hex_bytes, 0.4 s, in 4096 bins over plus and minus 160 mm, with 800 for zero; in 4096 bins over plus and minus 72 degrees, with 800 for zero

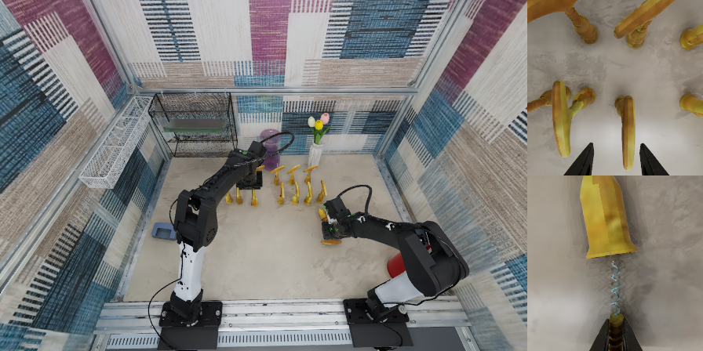R 265 868 401, -2 94 34, 100 0 6, 10. L -62 747 545, -1 96 28, 100 1 3, 38. Camera 883, -1 78 63, 100 1 0

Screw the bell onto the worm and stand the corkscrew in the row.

93A72F5307FF8AA924FFF5F6963414595A647E8961
